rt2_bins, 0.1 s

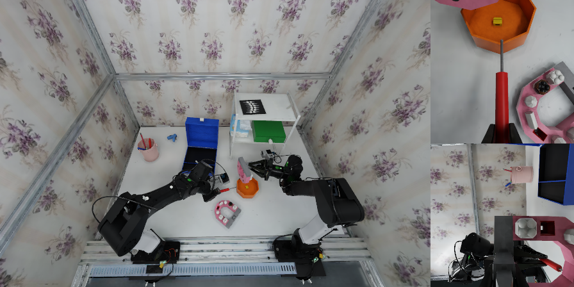R 320 -121 177, 27 96 -3, -6 -1 -100, 16. L 233 36 86, 17 -60 -78, -95 -30 2, 12. Camera -119 65 882, 63 -2 -77, -1 -100 1

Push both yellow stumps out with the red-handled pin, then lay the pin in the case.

0 128 128 122 128 129 128 255 128 128 128 127 128 128 255
